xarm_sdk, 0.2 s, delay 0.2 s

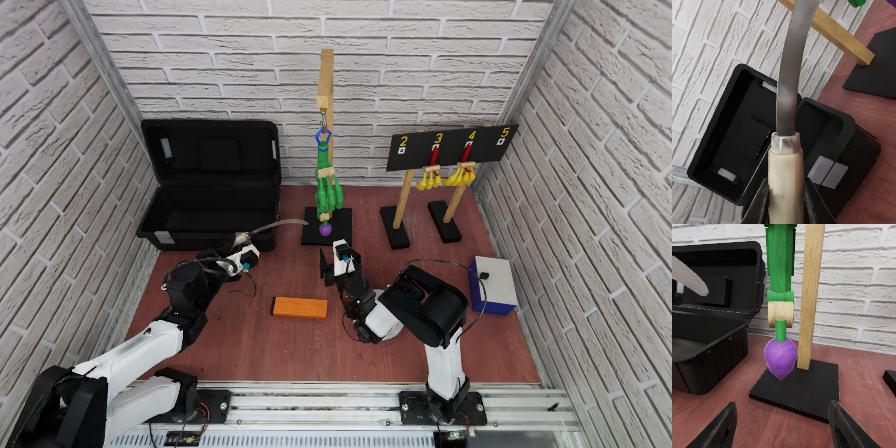R 368 -42 143, 95 31 1, 31 -95 1, 67. L 344 214 207, 96 -26 -11, -22 -48 -85, 22. Camera -140 -39 904, 62 -1 -79, 0 -100 1
right.set_servo_cartesian([367.9, -42.2, 142.8, 47.4, -89.2, 150.6])
right.set_gripper_position(602)
left.set_servo_cartesian([343.7, 213.7, 207.5, -97.1, -31.3, -101.2])
left.set_gripper_position(201)

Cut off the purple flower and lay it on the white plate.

right.set_servo_cartesian([378.8, -36.1, 143.2, 18.4, -88.2, 179.1])
right.set_gripper_position(599)
left.set_servo_cartesian([353.4, 210.9, 205.2, -94.0, -31.2, -103.7])
left.set_gripper_position(0)
